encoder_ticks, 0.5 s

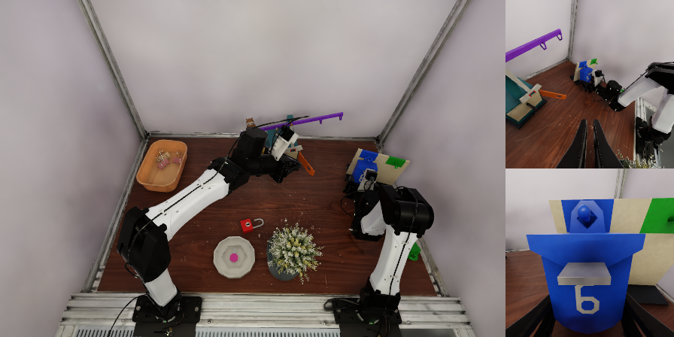R joints -7 122 33 82 8 2, 457 -385 65, 96 -26 -14, -26 -96 0, 70. L joints -39 96 86 -14 27 -6, 338 -75 301, 34 -87 -37, -85 -45 28, 9. Camera -147 63 894, 62 -1 -79, 0 -100 2
1966,3433,2420,2979,2136,2068,70,1603,3143,3032,1886,2356,1984,9

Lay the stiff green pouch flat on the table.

1967,3432,2419,2975,2136,2073,85,1603,3143,3032,1886,2356,1984,9
